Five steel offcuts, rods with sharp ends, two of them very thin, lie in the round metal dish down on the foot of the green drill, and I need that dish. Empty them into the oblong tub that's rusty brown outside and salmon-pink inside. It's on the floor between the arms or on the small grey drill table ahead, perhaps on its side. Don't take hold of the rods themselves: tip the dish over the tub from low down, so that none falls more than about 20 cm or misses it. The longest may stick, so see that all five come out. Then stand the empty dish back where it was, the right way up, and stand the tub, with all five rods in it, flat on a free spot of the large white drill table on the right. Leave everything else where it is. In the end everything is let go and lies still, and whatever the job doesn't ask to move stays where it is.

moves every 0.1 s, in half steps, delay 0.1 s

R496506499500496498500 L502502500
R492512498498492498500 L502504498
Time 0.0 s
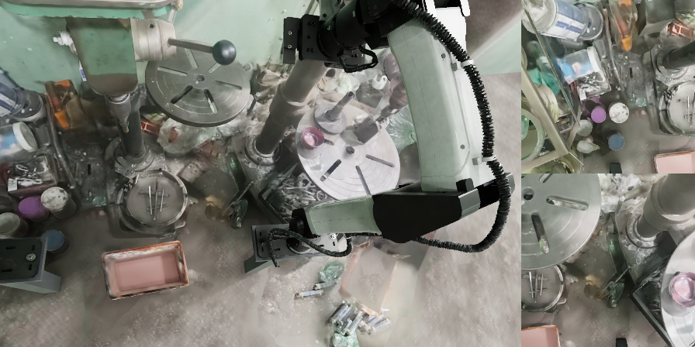C561 R553598358497588547599498510094 L399599341495589545599498514094

R482528496497480493460 L507512497498502502460
R472538496498470491460 L511520496495504503460
R461550493498456489469 L515524497497506505460
R455554490500450490488 L519524496496508507479
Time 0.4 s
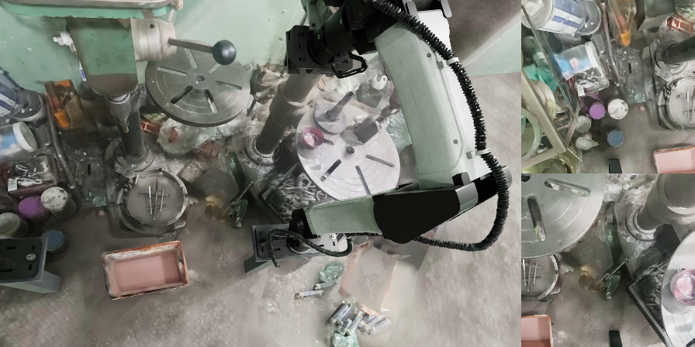C561 R550607357498591541598493520049 L401603342497591542599498512046

R451554489502444490494 L518522494498506510489
R449554488502442490500 L516518491500506510500
R449554488504442491500 L514518491500504510500
R449558488504440493500 L514518491500504510500
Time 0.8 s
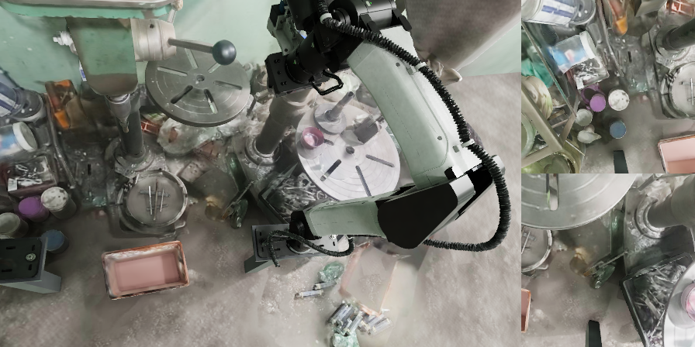C561 R544619355495593535588488545044 L404609341496592538600501507035

R450558486504440493500 L514520491500504510500
R450558486504440493500 L514522491500504508500
R461532491505456497500 L508510494503500507500
R461536491505456497500 L508510494503500507500
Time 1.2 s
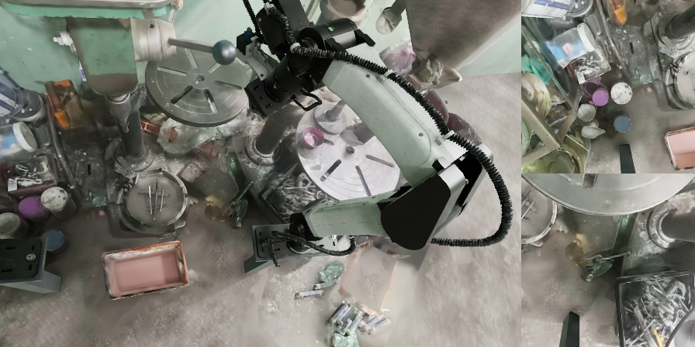C561 R539630352493595531574485565044 L407613340496593536600504503035

R460546489503454497500 L510514494502502509500
R466542486501462496500 L510510492501500506500
R465546484499458496500 L510512492500502508500
R460554485501454496500 L510514492502502509500
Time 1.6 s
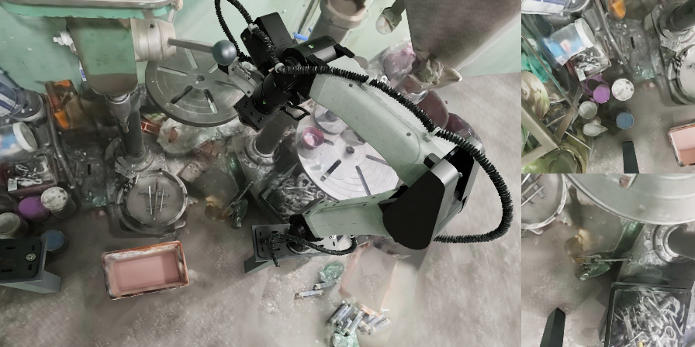C561 R535637350490595530559482579044 L409616340494594534600506500035

R467548484499462496500 L508514492501500506500
R466556480497458493500 L509514490501500506500
R461560483497454493500 L508514492502500509500
R469550483497462495500 L508512492503500507500
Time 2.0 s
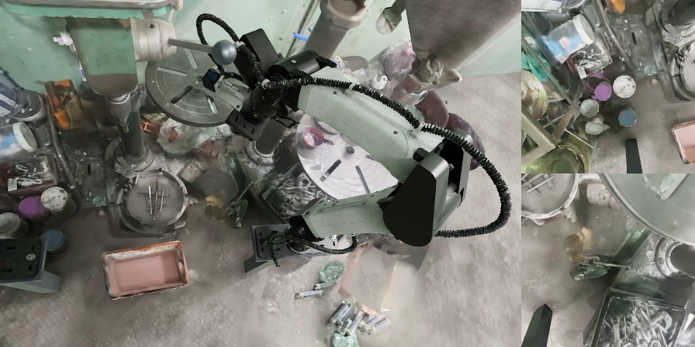C561 R531645347489596527544481587044 L411620339493594533600508497035

R468558478495458493500 L508514492501502506500
R464560477497454493500 L508514492502502509500
R468550478497460495500 L506512491503502507500
R469556472497458495500 L509514490500502508500
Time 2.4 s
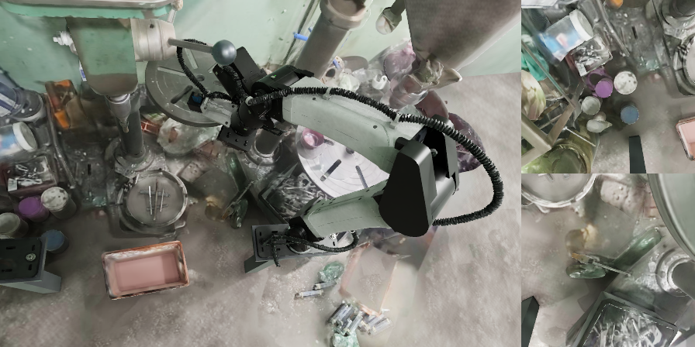C561 R528655344489597523526481595044 L413624338492595531599510494035

R467558472497454495500 L506516491500500508500
R471550475497462495500 L506512491501500506500
R472558471495458493500 L507516489501500506500
R470562469497454493500 L507516489502502509500
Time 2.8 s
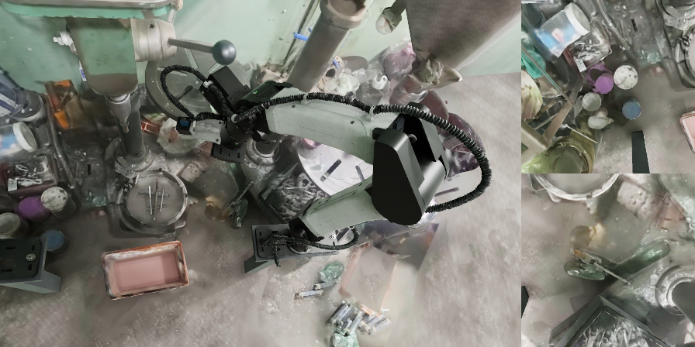C561 R524663341489597520507481598044 L415628337491595529599512491035

R476548472497462495500 L506512491503502507500
R477556466495458495500 L507514489502502509500
R475558466497454495500 L506518491502500509500
R473576455495446493500 L511526486500502508500
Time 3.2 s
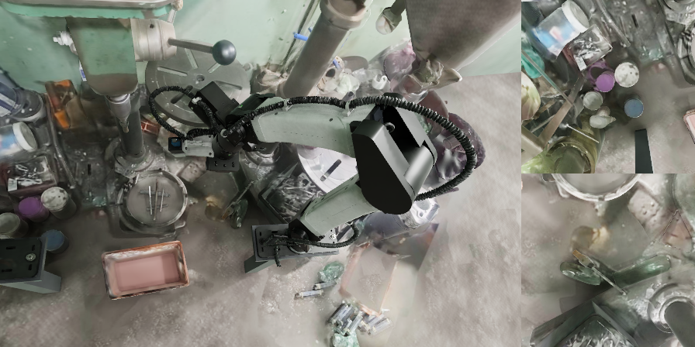C561 R521673336489598517486482597044 L417632336490595528598514487035

R475582449494442490500 L511528486500502508500
R474578451495440493500 L509526488500504510500
R472574451497440493500 L509524488502504511500
R477574450497440495500 L509524488502504511500
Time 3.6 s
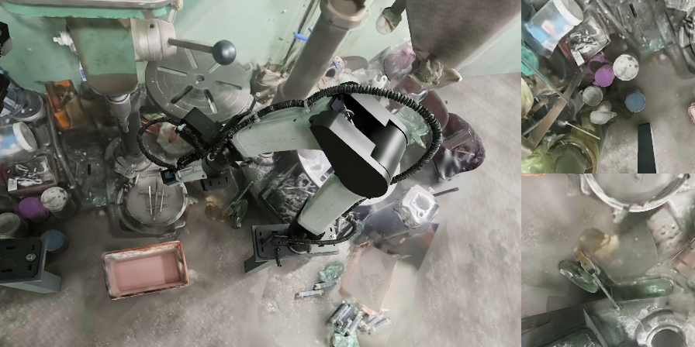C561 R518686329492599512458486590044 L420638334488596525597517482035

R479576448495440493500 L509526488502502509500
R485576447495440493500 L509526488502502509500
R486576445495440495500 L507526487502502511500
R490574444495440495500 L507526487502504511500
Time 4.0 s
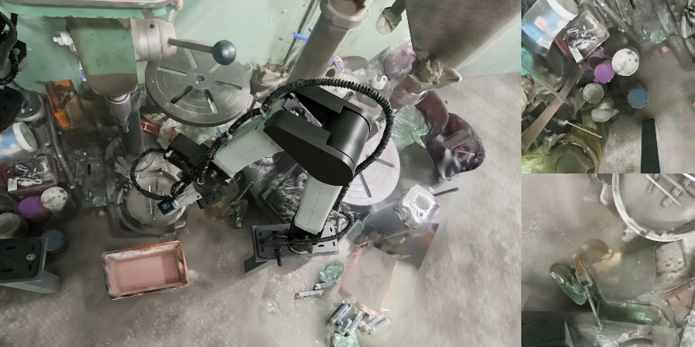C561 R516696323494599510437488576044 L423643332486596524596519478035

R491574442495440495500 L507526487502504511500
R493572443495440495500 L507528485502504509500
R497572442495440495500 L507528485500502508500
R503572441495440495500 L506528485500502510500
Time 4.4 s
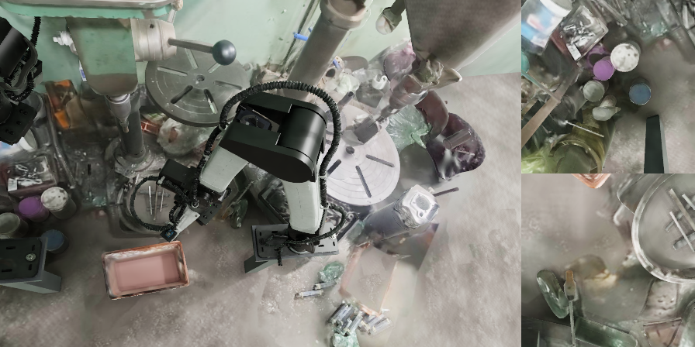C561 R514709314495600508415491552044 L426650329484596523594522473035

R506572440495440495500 L506528485502502511500
R510572441495440495500 L506532485500504510500
R510572441495440495500 L504532482500504510500
R511572441495440495500 L504532484500504510500
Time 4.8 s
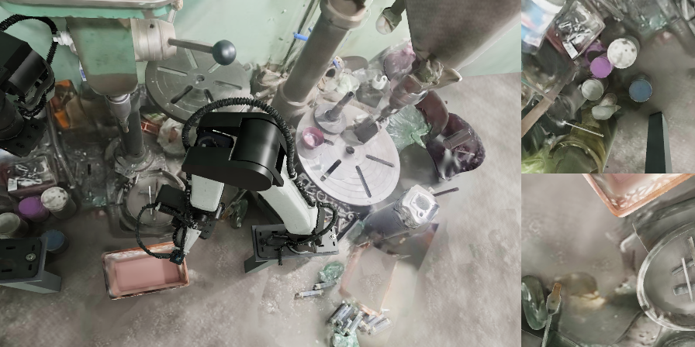C561 R515719307496600507405494529044 L428654327483596522592523469035

R510570441495440497500 L504532482499504512500
R504566446494444499500 L502532484497504512500
R501558453494450501500 L499528485497502512500
R501548459494456501500 L497524487500500510500
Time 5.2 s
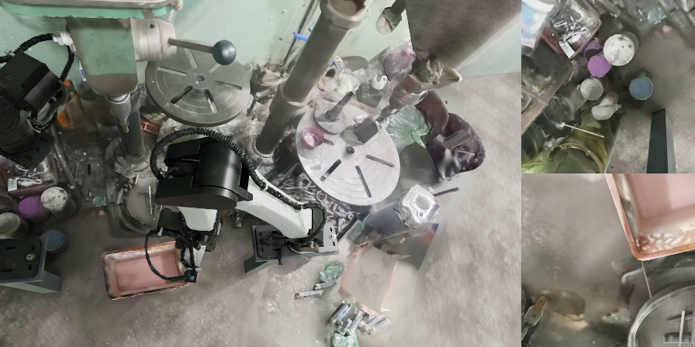C561 R517731298496600505400496499044 L430660325481596522590526464035

R506540464494462499500 L497520487500500510500
R509534469495468497500 L494516488500500508500
R513528472495474495500 L492512490498498508500
R514526474495478495500 L492510490498498508500
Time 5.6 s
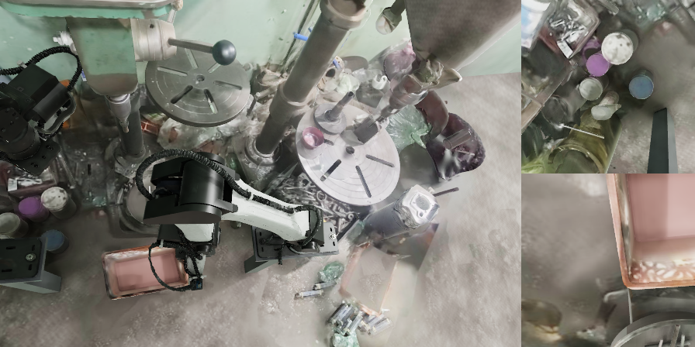C561 R516736295494600505401495484044 L431663324481596522589527463035

R518524477495480495500 L492510490498500510500
R519520480495484493500 L491510488498500510500
R521520480495484493500 L491510488498498510500
R519520480495484493500 L491510488498498508500
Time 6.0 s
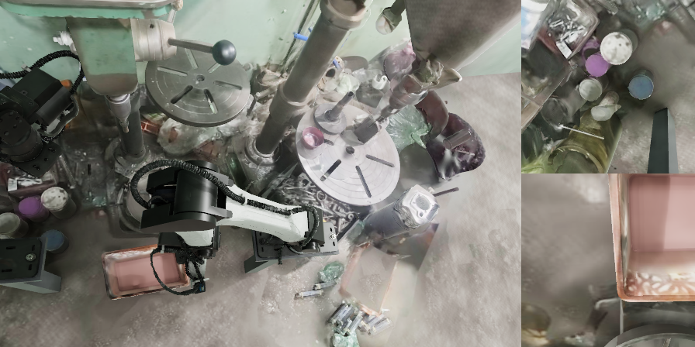C561 R516738293493600504403494477044 L432664323480595522588527462035

R521520480496484491500 L490510490498498508500
R522516483496488491500 L488508489498498508500
R522512486496490491500 L488504491498498508500
R521510488496494491500 L488504491498498508500
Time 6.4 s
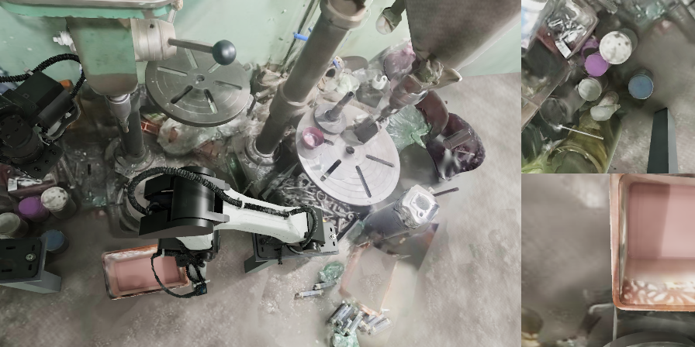C561 R516739292492600504404494474044 L432664323480595523588527462035

R523510491494494490500 L488502491498498508500
R523510491494494490500 L488502491498498508500
R523510489494494490500 L488502491498498508500
R525510491496496491500 L488502491498498508500
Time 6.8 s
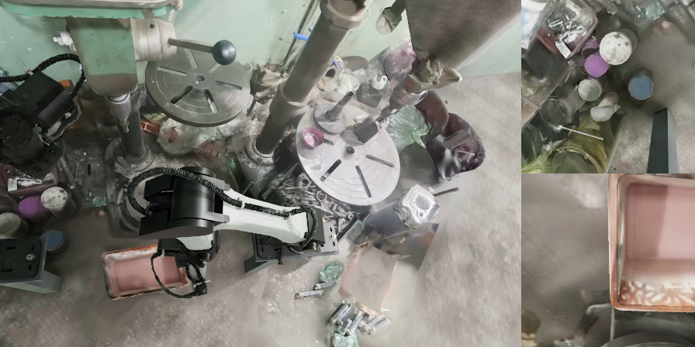C561 R516739292492600504404493473044 L432665323480595523588527462035

R525510491496496489500 L488502491498498508500
R525510491496496489500 L490502491498498508500
R525512491496496489500 L493502494499500506500
R527512492496496489500 L493502494
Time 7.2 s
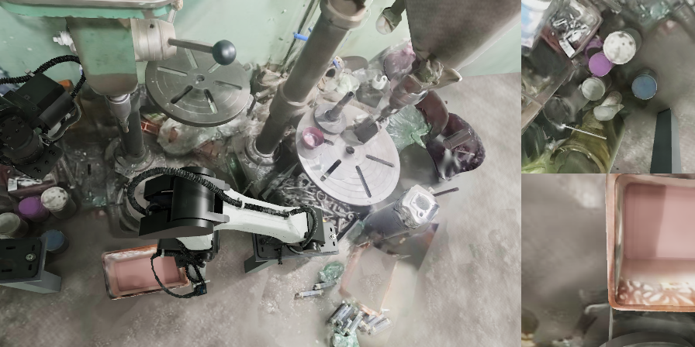C561 R515739292491600504404493473044 L431665323479595523588529462035

R527510492496496489500 L495502493
R527510492496496489500 L495502493
R527510492496496489500 L495502495
R527510492496496489500 L495502495
R527510492496496489500 L495502495
R527510492496496489500 L495502495
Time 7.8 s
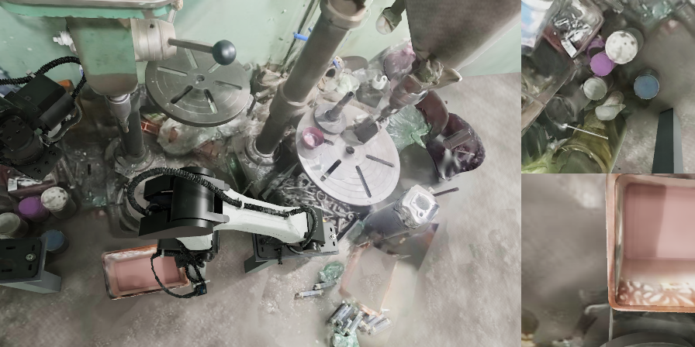C561 R516740292492600504404493473044 L431665323478595524588530462035

R525508491496496489500 L495502495
R520504492496496491500 L495502495
R516502493497498493500 L495502495
R515502495497498493500 L495502495
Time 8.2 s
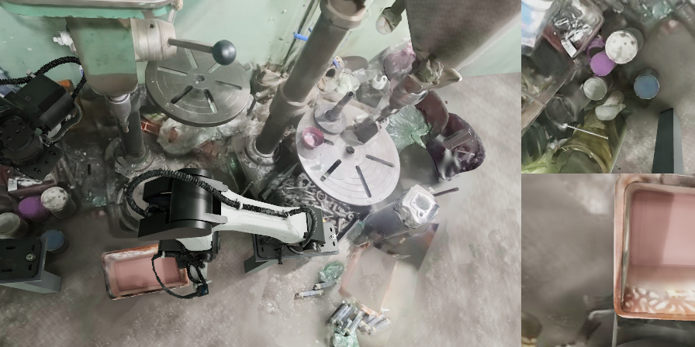C561 R517741291493600503404494472044 L431665323478595524588530462035

R513502497499498494500 L495500495
R513502497499498494500 L497500495
R515502497499498494500 L497500495
R515502499499500494500 L497500495
R515514499497500495500 L497500495
R512528501496500499500 L497500495
R510556500495502505500 L497500495
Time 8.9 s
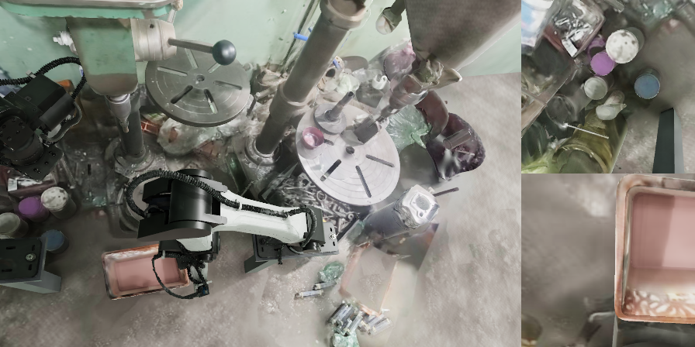C561 R518742291495600502404496471044 L431665323478595523587530462035

R498574500493502513500 L497500495
R488566499494502517500
R475566500493502521500
R463568500492502525500
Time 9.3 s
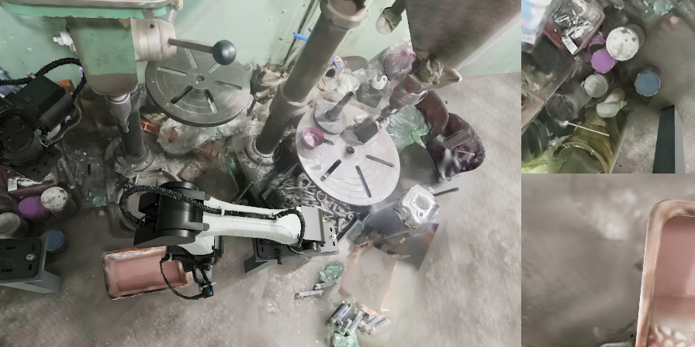C561 R522755290493600500405493471044 L431665322477595522587530462035

R463560500492502525500
R471554500494502519500
R471550500494502515500
R467534499497502514500
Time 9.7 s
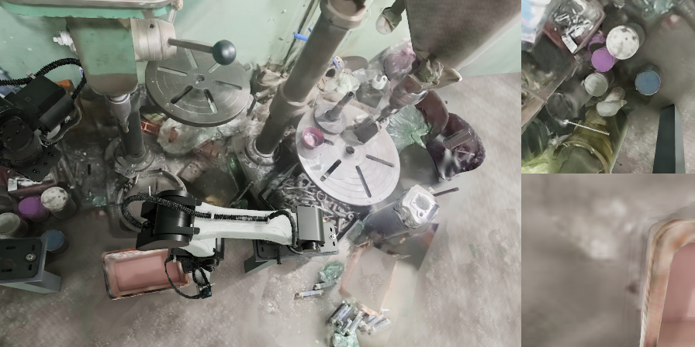C561 R519765290486599497405486471044 L431665322477595522587530462035

R484532500499502506500
R496530499498502500500
R500532498499502496500
R509528498497504493500
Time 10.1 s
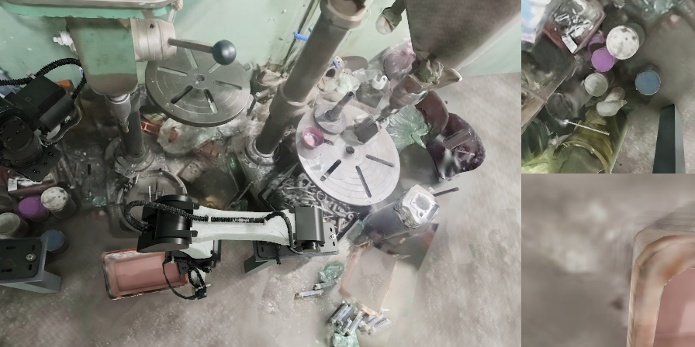C561 R516771290482598497406482471044 L431665322477595522587530462035

R513524499498504491500
R513524499497504493500
R513522499497504493500
R513520499497504493500
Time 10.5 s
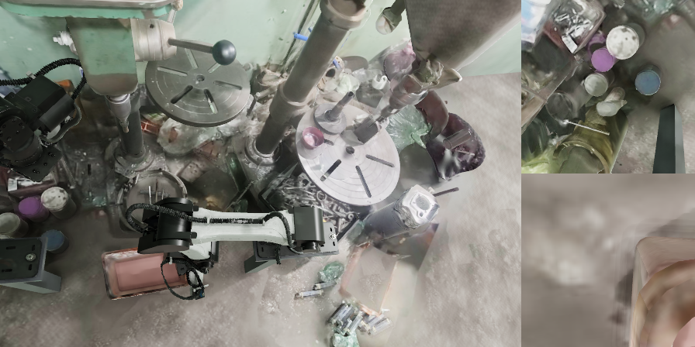C561 R515775290482598497406482471044 L431665322477595522587530462035

R511518498499504494500
R509518498499504494500
R511512498499504494460
R513508499499504494460
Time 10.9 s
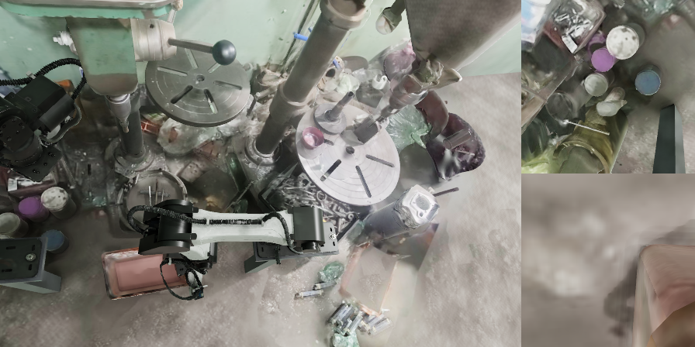C561 R515777290482598496406482471033 L431665322477595522587530462035

R516504500499504494478
R523504499500504492500
R523504499500504492500
R523504499500504492500
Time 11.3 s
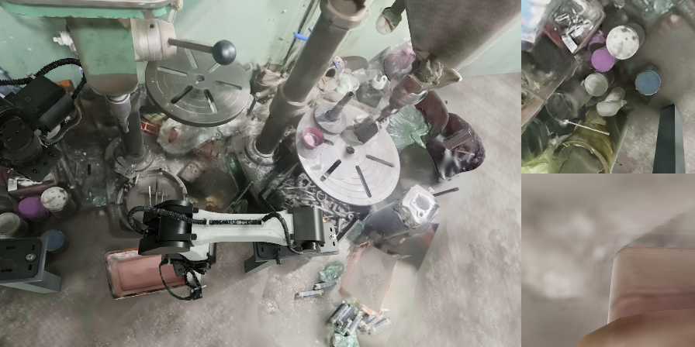C561 R514778289481598496406481471004 L431665322477595522587530462035

R523504499500504492496
R523504499500504492496
R522504501500504492496
R522504501500504492496
R522504501500504492496
R522504501500504492496
R522504501500504492496
R522504503500504492496
R522504503500504492496
R522504503500504492496
R522504503500502492496
R522504503500504492496
R522504503500502492496
R522504503500502492496
R522504503500502492496
R522504503500502492496
R522504503500502492496
R522504503500502492496
R520504501500502492496
R520504501500502492496
R520504501500502492496
R520504501500502492496
R520504501500502492496
R520504501500502492496
R520504501500502492496
R520500501500502492496
R522496501500502492496
R522486501500502492496
R524476501500502492496
R519462498500504492496 L504506499498500502500
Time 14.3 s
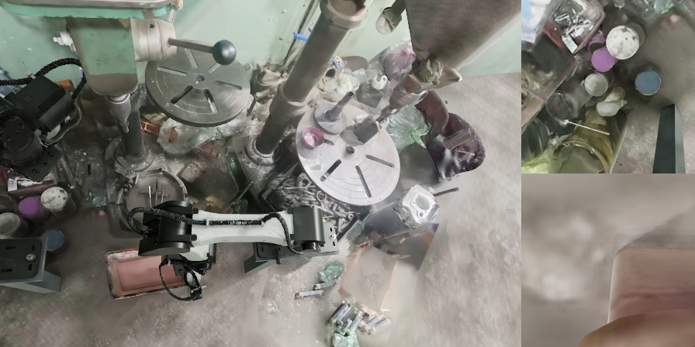C561 R514777289482598496406481472004 L431665322477595522587530462035

R510448494499508494496 L507512495498502502500
R481440485500518498496 L520532486493508505500
R450434476501528504496 L529548480492514508500
R413440466501536513496 L537566472490518510500
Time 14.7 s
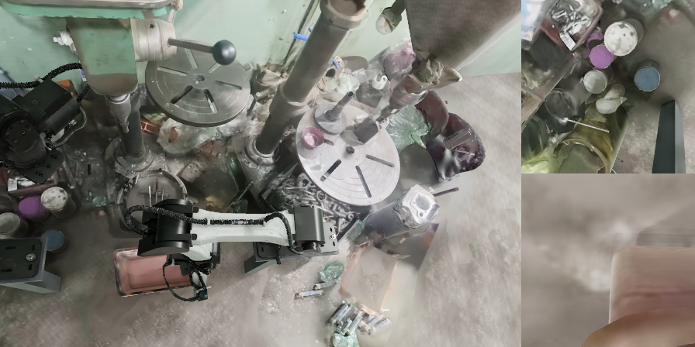C561 R521771287491599496403490479004 L433668321475595520585531457035

R388444462504544519496 L540574468489518512500
R381454473504538526496 L532556479494512507500
R366462467507542532496 L539554484494512507500
R351470462508546537496 L544556486494514507500
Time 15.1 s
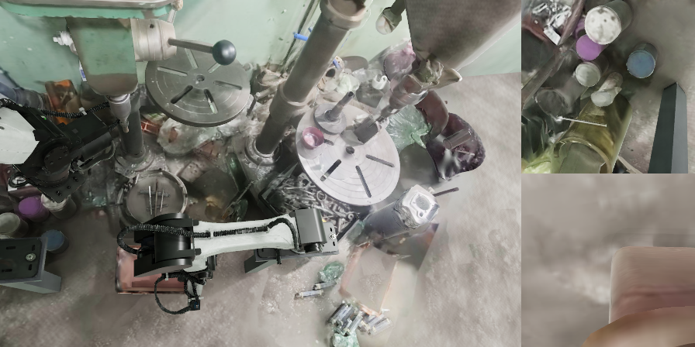C561 R520768283496600498400496494004 L438677316471594516578533446035

R356470465506536538496 L536544488495512505500
R370466476504526536496 L527524500
R363464471504532538496 L545522510500506498500
R354466456505538540496 L564538507493512503500
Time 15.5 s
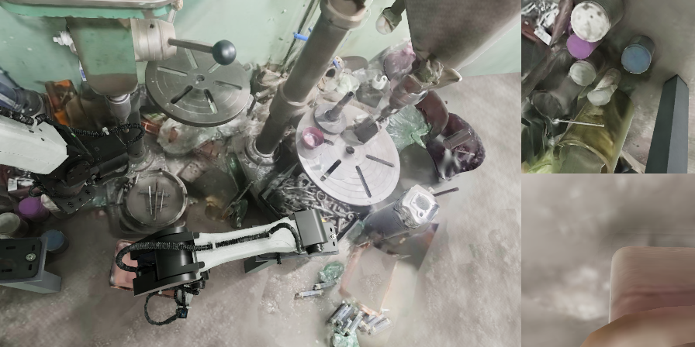C561 R516769279496600502401496509004 L442683314467594514572534440035

R359466462505532540496 L553536502493512503500
R364464469505526540496 L535524498496506499500
R364460465505530540496 L539526499494506499500
R357458453505536540496 L560540499489512504500
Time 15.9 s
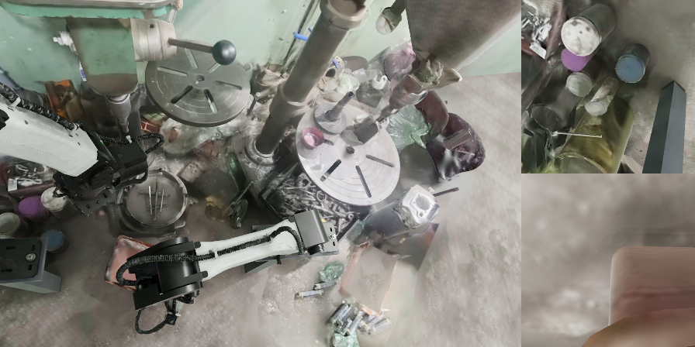C561 R512770276496600507403494525004 L449688315466593514567535435035

R359458453505528542496 L552536498491510502500
R369456462501518541496 L530522493492506500500
R378454468501514539496 L517512489492502498500
R368452459503522540496 L537528492489508502500
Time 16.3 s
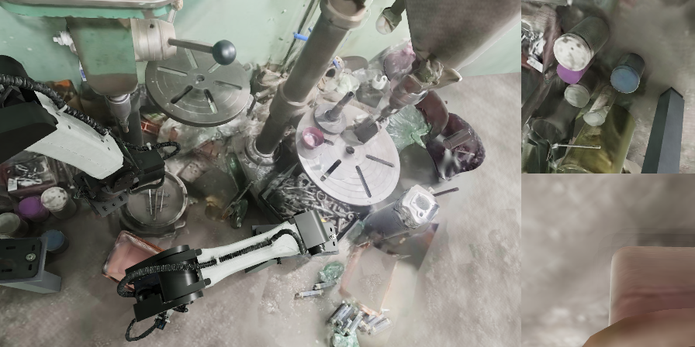C561 R509770273495599511407492535004 L456692316465592515563535431035

R362452456503518542496 L533528491489508504500
R362452456500510543496 L522522486489506502500
R363450452500516543496 L526528485487508503500
R370450458501514541496 L524524487487506503500
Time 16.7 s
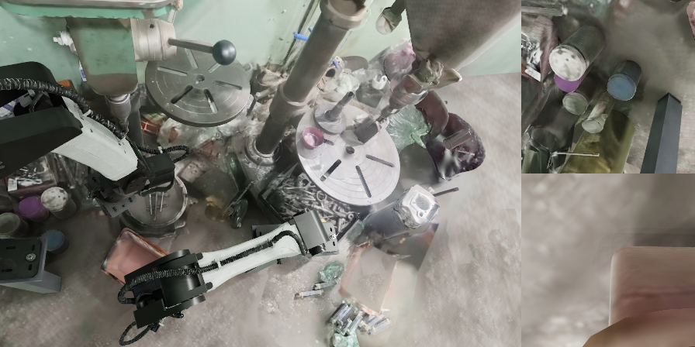C561 R507770272496599515411490544004 L461696317464592515561535429035

R368450457498510543496 L520520486487506503500
R369450456498510543496 L512518482487506503500
R360448449502518544496 L530532484484510507500
R358448449502514544496 L527532482484510507500
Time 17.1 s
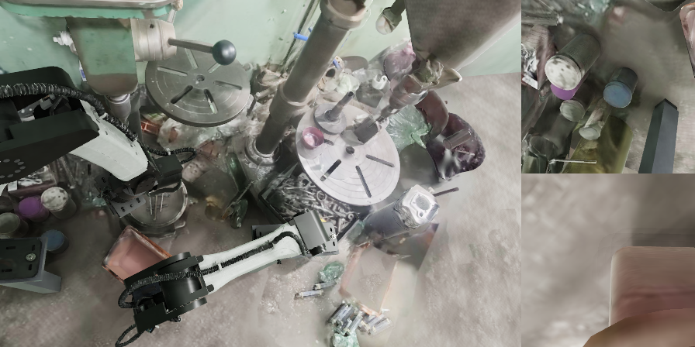C561 R506770270496598517414488549004 L465698319464592515559535427035

R363448452500510545496 L513524478486508507500
R369448454501516541496 L514526476484512509500
R371448454503522540496 L527536482483514511500
R368448451501516541496 L523532481483512511500
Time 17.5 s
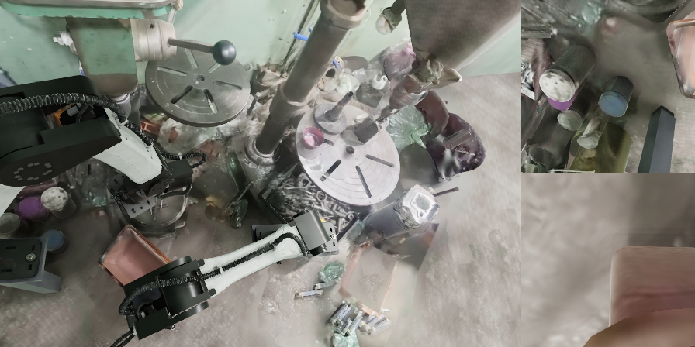C561 R501769268495598520418485556004 L471702319464592515556534425035

R365452444503518542496 L524538477481514510500
R371454444506524538496 L528544476480516514500
R366456441506530538496 L540558478478518514500
R377464439506532538496 L545564475478520515500
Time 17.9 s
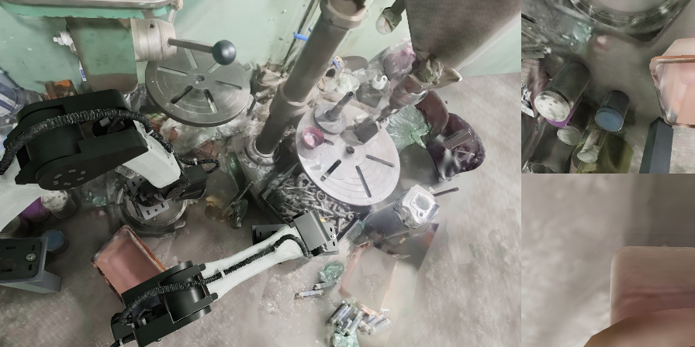C561 R490767260491597522428479565004 L481710321464592515550533420035

R402476451507534530496 L539564472478520515500
R425486460511536523496 L537564472478520515500
R436486465512536521496 L534564469478522517500
R435480462511538523496 L532566468478522517500
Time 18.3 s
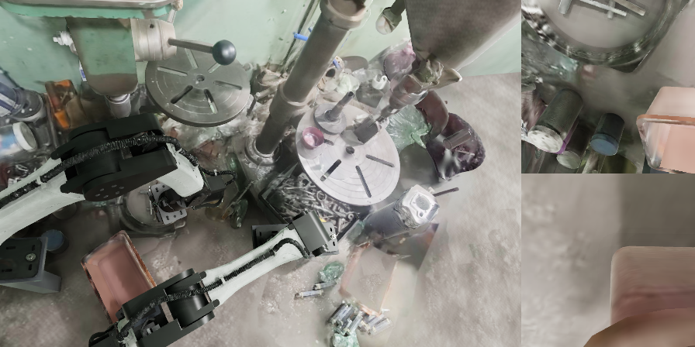C561 R484767254492596525439475575004 L491719321464592516542531415035

R435474462509536523496 L526562467478522517500
R435472461509536525496 L518566465478522517500
R441470464509532523496 L510566465479520518500
R447470469509528523496 L503562468480518516500
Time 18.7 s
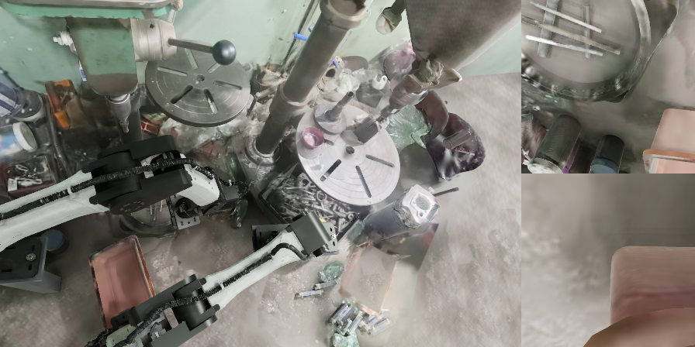C561 R481768249497595530455472585004 L501730321464592516533529410035

R452472479507518522496 L487544466482514516500
R455472483508514520496 L478538470482510514500
R451474483505510522496 L476536472482508514500
R444476477505506524496 L477540474485508513500
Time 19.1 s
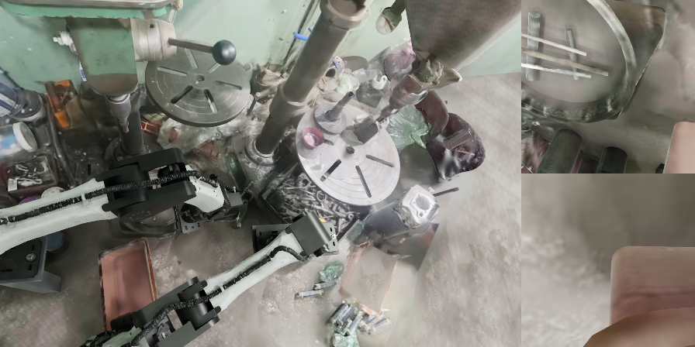C561 R482767248503594533466470589004 L504737321463591517527528408035

R444474477502504525496 L474540471485508513500
R442474476502502525496 L472534471485506513500
R442474476502500525496 L473526473485506511500
R439476478500498525496 L475524474487506511500
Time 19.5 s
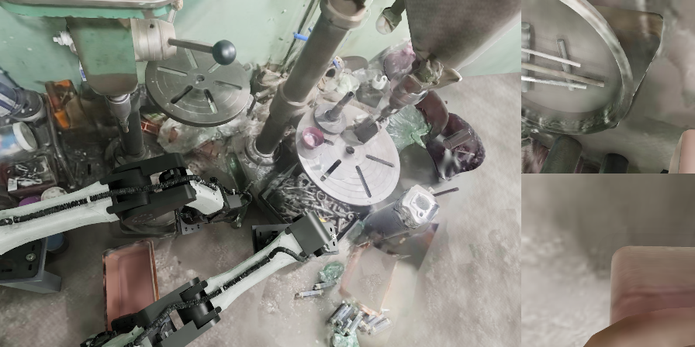C561 R483767248504594534470469590004 L504741321462591516525527407035

R438476476500496525496 L471526475487504511500
R439476478500494525496 L469530474487504511500
R437478477500494525496 L467528476487504511500
R439478478500494525496 L470522477488502509500
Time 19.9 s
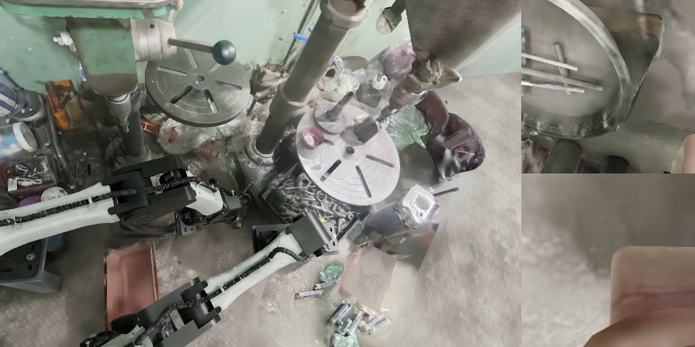C561 R483767248504594534471468590004 L503743320461591516524526407035

R439478478500494525496 L476518478488502508500
R439478478500494525496 L478516479488502508500
R437478477500492525496 L478516479488502508500
R437478477500492525496 L478516479488502508500
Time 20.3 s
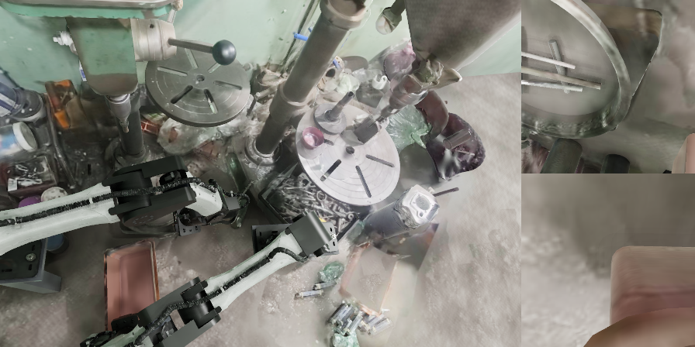C561 R483767248505594535471468590004 L503743320461591516524526406035

R438478476500492525496 L478516479488502508500
R437476477500492525496 L478514479488502508500
R437476477500492525496 L480512481490502508500
R437476477500492525496 L483506486492500506500
